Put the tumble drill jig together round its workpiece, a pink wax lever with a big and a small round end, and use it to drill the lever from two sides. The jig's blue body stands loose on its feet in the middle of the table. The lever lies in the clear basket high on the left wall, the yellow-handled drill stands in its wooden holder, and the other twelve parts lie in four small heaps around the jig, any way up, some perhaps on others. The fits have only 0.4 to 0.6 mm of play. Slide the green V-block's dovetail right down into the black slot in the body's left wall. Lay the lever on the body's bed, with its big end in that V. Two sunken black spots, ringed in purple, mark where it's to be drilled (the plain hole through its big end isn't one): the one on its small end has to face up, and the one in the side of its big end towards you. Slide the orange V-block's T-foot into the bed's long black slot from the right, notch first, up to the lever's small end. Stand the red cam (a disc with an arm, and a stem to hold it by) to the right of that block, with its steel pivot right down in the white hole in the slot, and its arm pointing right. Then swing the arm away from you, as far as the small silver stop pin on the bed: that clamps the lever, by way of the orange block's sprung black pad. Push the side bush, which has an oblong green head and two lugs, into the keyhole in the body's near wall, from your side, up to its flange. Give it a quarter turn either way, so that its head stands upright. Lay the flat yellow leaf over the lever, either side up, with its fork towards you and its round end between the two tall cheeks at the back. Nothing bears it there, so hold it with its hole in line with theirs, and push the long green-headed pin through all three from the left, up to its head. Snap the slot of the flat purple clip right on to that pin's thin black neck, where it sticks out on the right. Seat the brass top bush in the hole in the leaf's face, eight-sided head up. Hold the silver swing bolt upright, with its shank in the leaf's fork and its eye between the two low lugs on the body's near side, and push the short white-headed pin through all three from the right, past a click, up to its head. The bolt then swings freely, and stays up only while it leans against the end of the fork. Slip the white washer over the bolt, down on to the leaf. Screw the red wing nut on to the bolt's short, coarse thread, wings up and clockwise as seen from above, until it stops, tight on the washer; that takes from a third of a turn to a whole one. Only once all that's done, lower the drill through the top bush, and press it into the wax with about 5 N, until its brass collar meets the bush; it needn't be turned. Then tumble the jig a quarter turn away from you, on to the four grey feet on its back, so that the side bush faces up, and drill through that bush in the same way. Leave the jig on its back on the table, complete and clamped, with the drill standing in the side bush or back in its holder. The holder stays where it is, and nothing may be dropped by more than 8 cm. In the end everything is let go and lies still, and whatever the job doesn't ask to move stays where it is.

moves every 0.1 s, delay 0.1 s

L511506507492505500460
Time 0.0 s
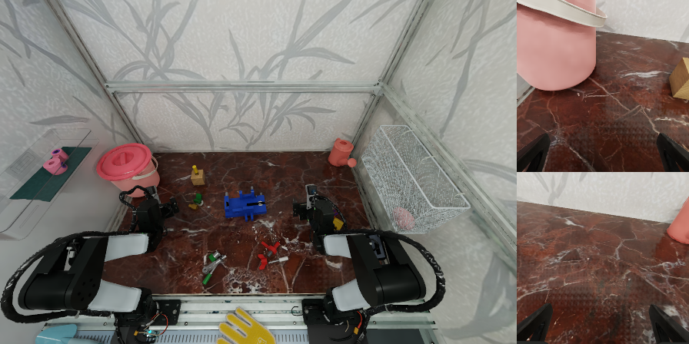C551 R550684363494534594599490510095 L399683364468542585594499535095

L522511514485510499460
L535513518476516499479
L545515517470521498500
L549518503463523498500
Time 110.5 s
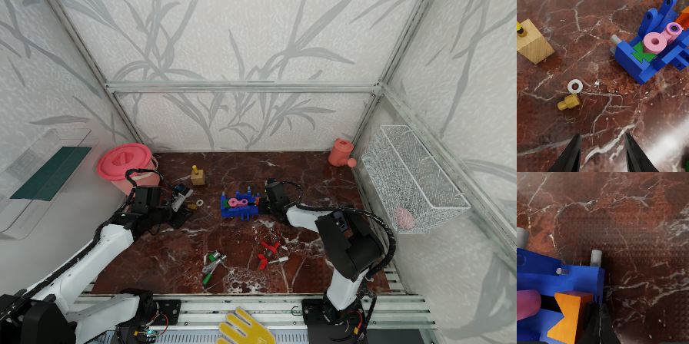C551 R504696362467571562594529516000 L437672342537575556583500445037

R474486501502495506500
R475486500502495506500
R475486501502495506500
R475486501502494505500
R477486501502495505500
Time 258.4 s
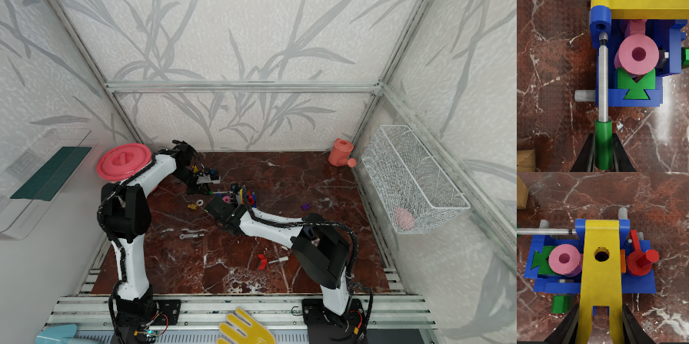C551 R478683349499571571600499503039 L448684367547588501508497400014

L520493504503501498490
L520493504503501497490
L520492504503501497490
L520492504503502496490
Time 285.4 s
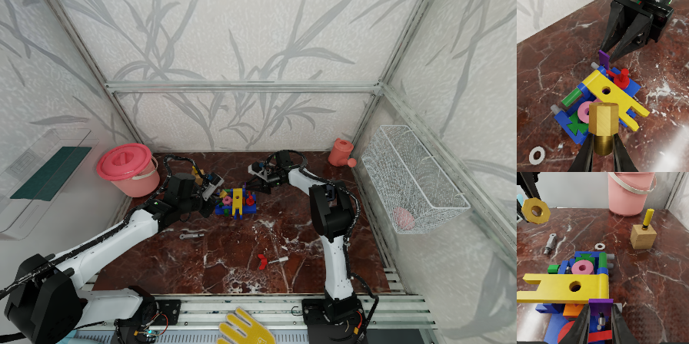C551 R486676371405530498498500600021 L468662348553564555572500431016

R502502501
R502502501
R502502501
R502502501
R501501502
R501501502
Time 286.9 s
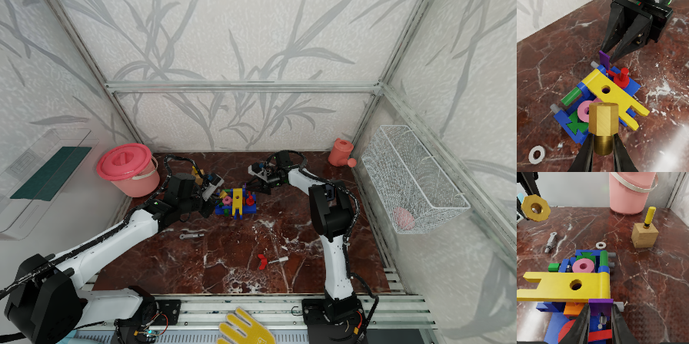C551 R486677371405531497497500600021 L468663348553564555572500431016

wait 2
R500499502
R500499502
R500499502
hold
R500502500
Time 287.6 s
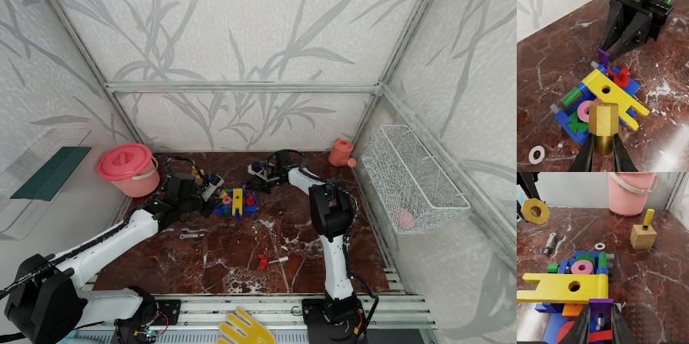C551 R486676371405531497497499600021 L468662348553564555572500431016

R500503500
R500504500
R500504500
R500503500
R500503500
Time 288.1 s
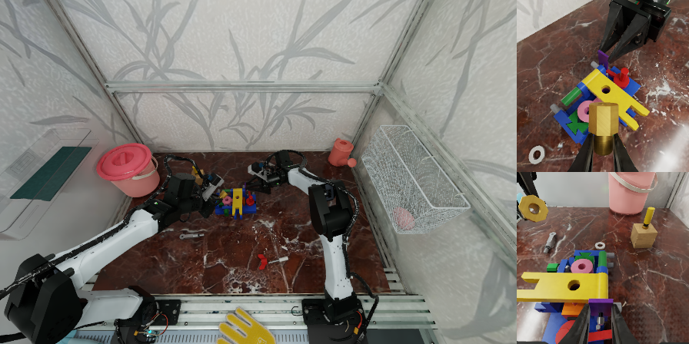C551 R486677371405531497497500600021 L468662348553564555572500431016

R500503500
R500504500
R500505500
R500505500
R500506500
R500506500
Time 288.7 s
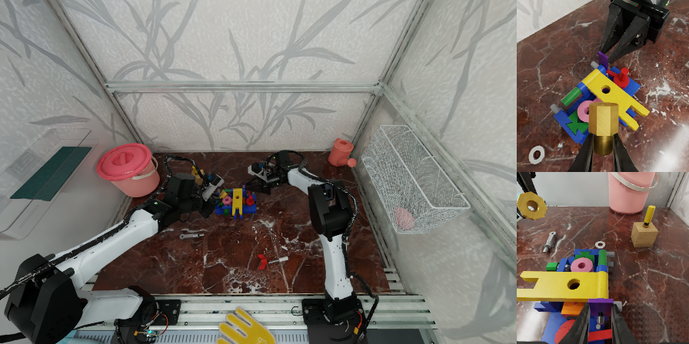C551 R486678372405531497497500600021 L468662348553564555572500431016

R500507500
R501508500
R500509500
R500509500
R500509499
R501509500
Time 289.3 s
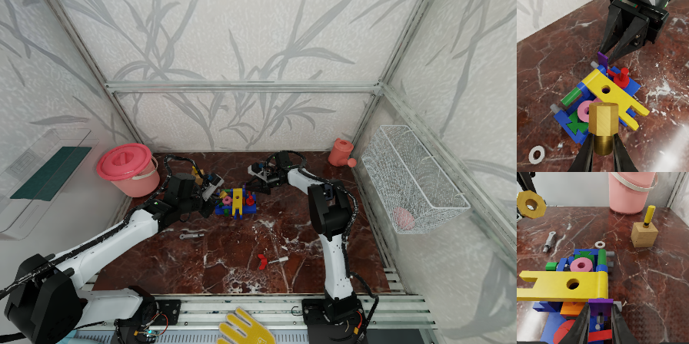C551 R486678372405530497497500600021 L468662348553564555572500431016

R501509500
R500509500
R500508500
R501508500
R502508501
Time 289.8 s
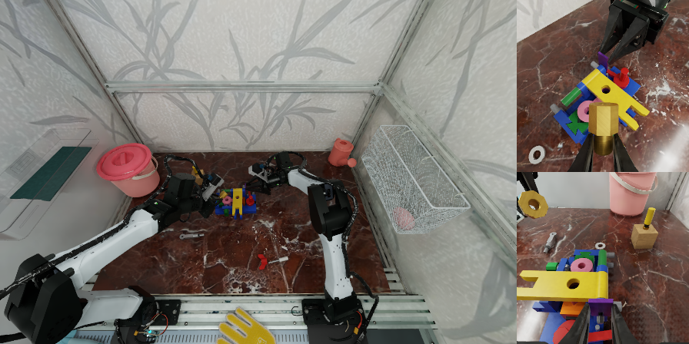C551 R486678372404529497496499600021 L468662348553564555572500431016

R501506501
hold
hold
hold
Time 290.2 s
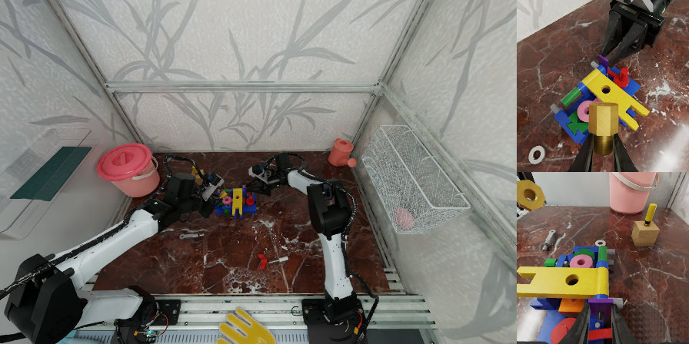C551 R486680372404529497496500600021 L468662348553564555572500431016

R502499501
R503499500
R503499500
R503499499
R503499499
R503499498
R503499498
R503499498
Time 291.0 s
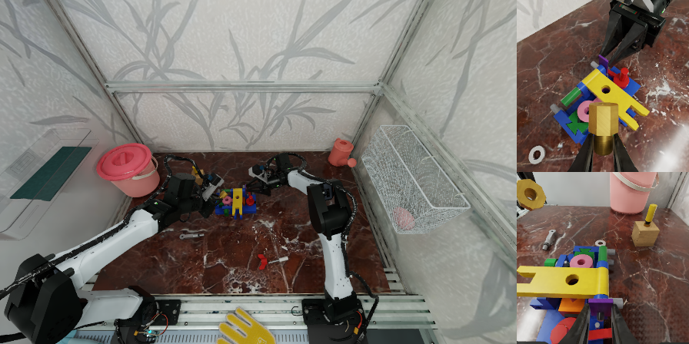C551 R486680372404529497496499600021 L468662348553564555572500431016

R503499498
R503499498
R503499499
R503499498
R503499498
R503499499
R503498498
R504497498
R504496498
R504496498
R504496498
R504496498
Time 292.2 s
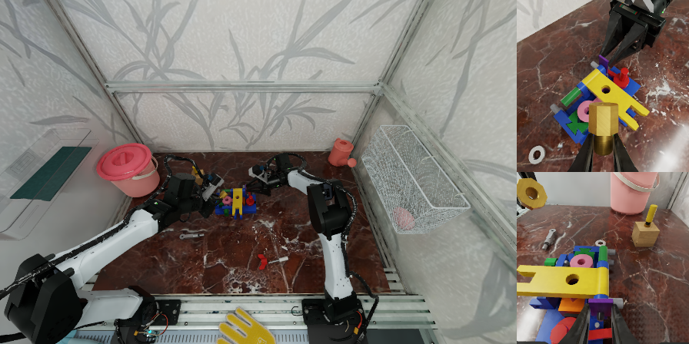C551 R486680371404529496496498600021 L468662348553564555572500431016

R504496498
R504496499
R503496499
R502496499
R502496499
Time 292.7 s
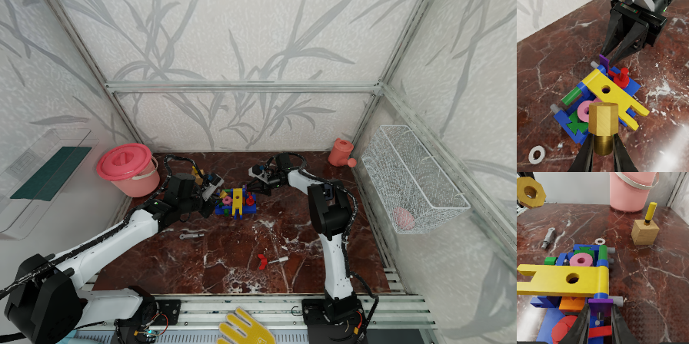C551 R487680371405531497497498600021 L468662348553564555572500431016

R502496499
R502496499
R502497499
R502497499
R502497499499500501518
R502496499499500501518
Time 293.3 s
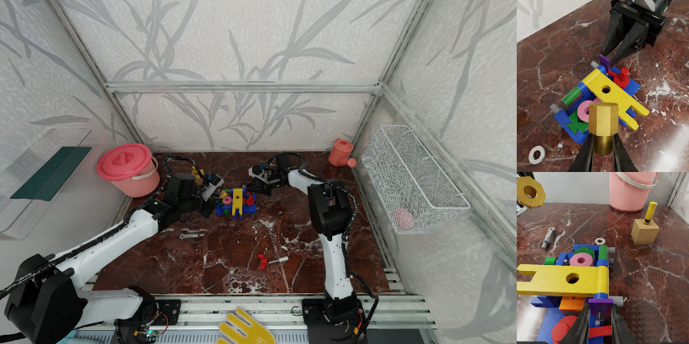C551 R487680371405532497497499600023 L468662348553564555572500431016

R501495499500500502513
R495490499502498504500
R492489498503497505500
R493488499504497505500
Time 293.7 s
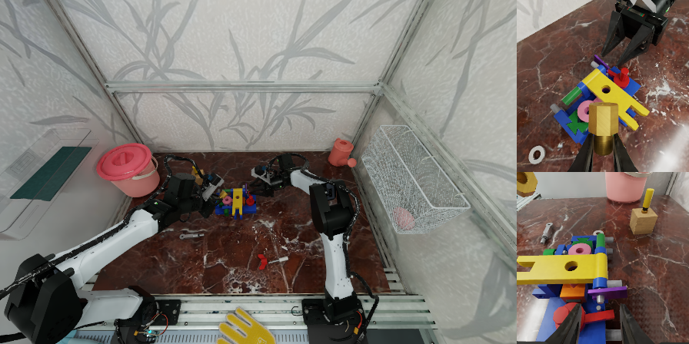C551 R490682372406534499500503600037 L468662348553564555572500431016

R493488499503497504500
R494490498502497504500
R508487499501498503500
R523484501
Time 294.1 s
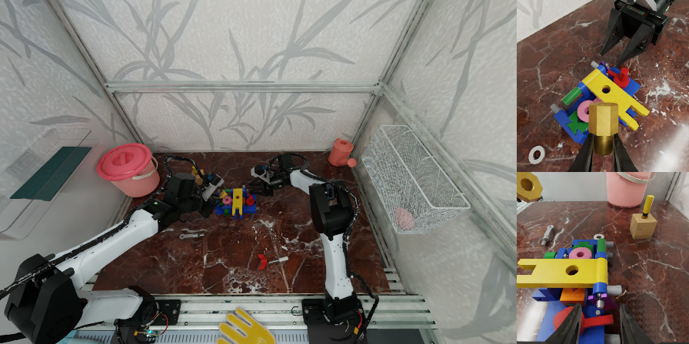C551 R489681371405532498498501600037 L468662348553564555572500431016

R518478498492506493500
R509472494483513485500
R496468488475521480500
R487470486471526477500
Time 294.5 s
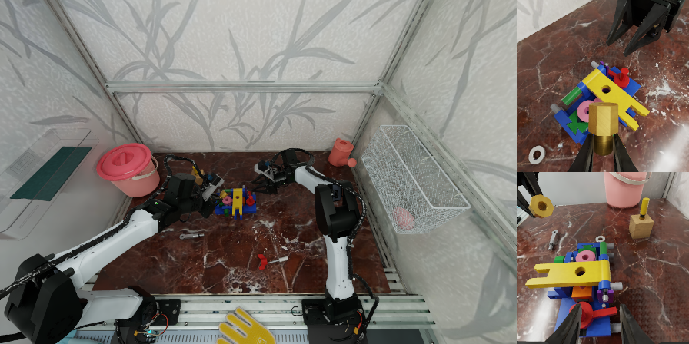C551 R493674370407536500504509600037 L468662348553564555572500431016

R486475485469533477500
R491482488467539478500
R499483491469545481500 L510497512504503492490
R505482492470549484500 L521495523508505485490
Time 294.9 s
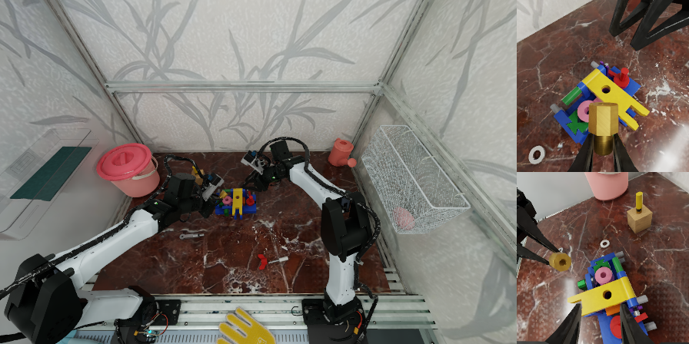C551 R485659362415552511530530591037 L468662348554564555572499431016

R509483493475548488500 L531491533513510477490
R511486494478546491500 L534487537517512472490
R514493498482540493500 L529483530521515470490
R515498501484536495500 L527477523524517469490
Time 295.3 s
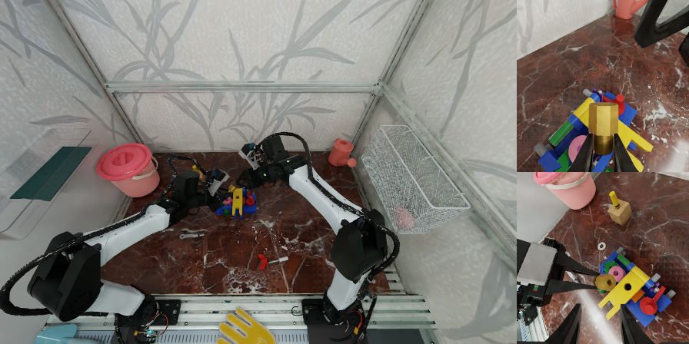C551 R483647357427562529563543565037 L477663357569548554564493424016

R515502503488530496500 L520473511525519472490
R513502503491525496500 L514471503525519475490
R511505504495517496500 L508473495523517480490
R510507506497512496500 L503478490520515484490
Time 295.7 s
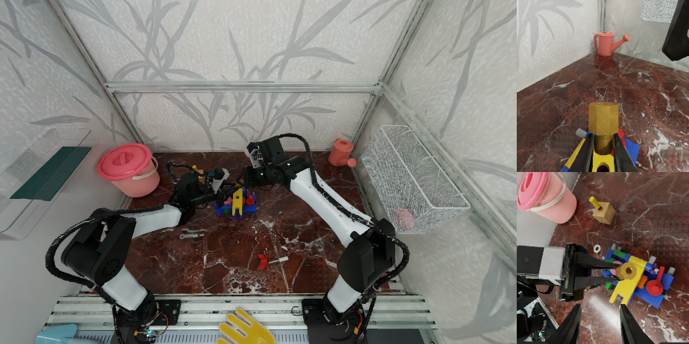C551 R484644355436566539576549542037 L483661362586519547549494413016

R509509508499508496500 L500484488516512488490
R508510508499506496500 L498490488513509491490
R507510507500505495500 L496494491508505494490
R507509507500505495500 L496498494504502496490
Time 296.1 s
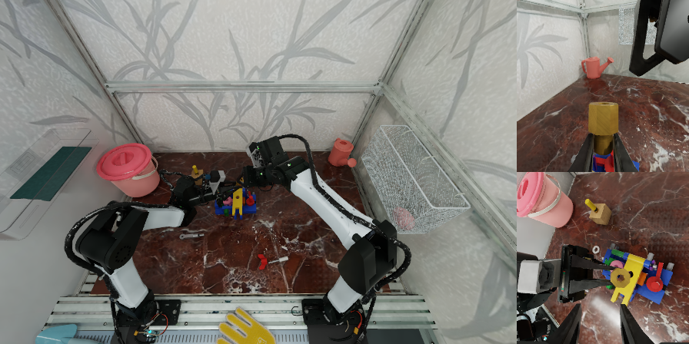C551 R485644355438567540578550537037 L485656359593502537537503407016

R506509506500504496500 L495500497
R504507504500502497500 L494504498
R502506503 L494507499
R501504502 L494508500497499500490
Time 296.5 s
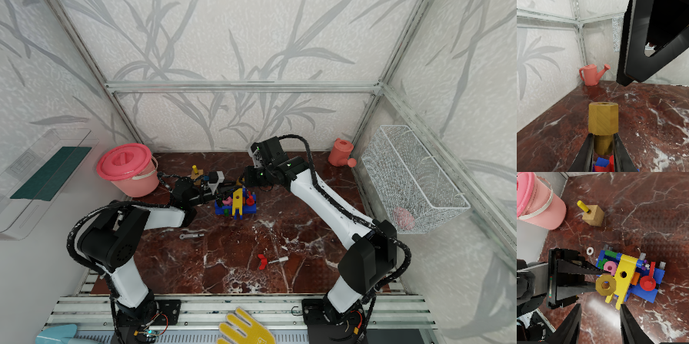C551 R486645356441569543581547535037 L485654358594498535535506407016

R500504502 L495507501497499500490
R499503501 L497505501
R499503501 L498503500
R499503501
